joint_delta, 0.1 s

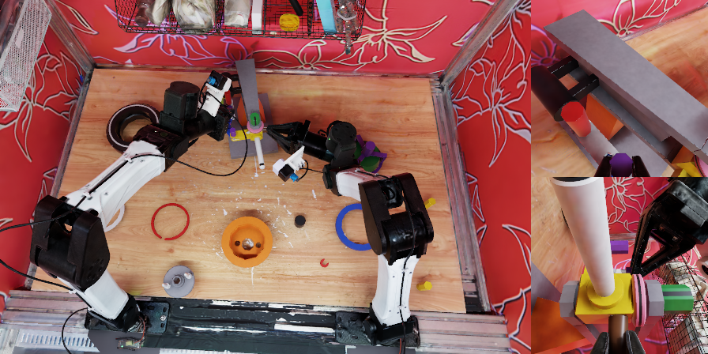R joints 17 125 65 61 -56 -88, 456 -28 147, 32 95 0, 2 -1 100, 14. L joints -21 107 80 -8 12 4, 490 84 175, 68 -47 -56, -53 -84 6, 13. Camera 24 -38 890, 38 2 -93, 5 -100 -1

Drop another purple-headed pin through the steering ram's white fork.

R500500500500500500497 L506500493554498527487
